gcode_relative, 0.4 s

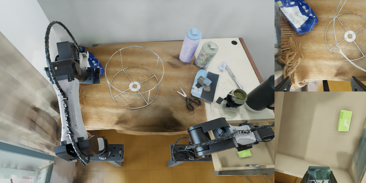R 57 -463 39, 12 -30 -95, -96 -26 -5, 28. L 278 270 311, 49 -2 -87, -2 -100 0, 93. Camera -127 36 914, 48 2 -88, 1 -100 -2

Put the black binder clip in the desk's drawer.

T1 G91 G1 X-21.1 Y-6.8 Z-43.2 A0.2 B0.4 C-5.1 S25.0
